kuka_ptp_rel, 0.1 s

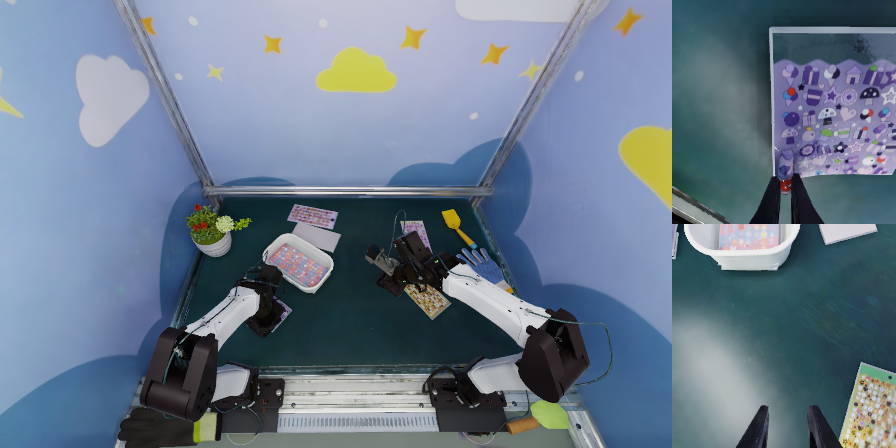R joints 32 82 61 -39 -11 -18, 276 -83 142, 31 42 -85, 80 -60 0, 29. L joints -14 76 38 -54 0 -66, 174 260 29, -1 1 -100, 79 -61 -1, 9. Camera -123 65 893, 64 -1 -77, 0 -100 1

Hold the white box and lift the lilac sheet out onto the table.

R: GRIP(27.7)
L: PTP_REL {A1 -0.48, A2 0.39, A3 2.92, A4 -2.46, A5 0.02, A6 -0.50}
L: GRIP(1.9)
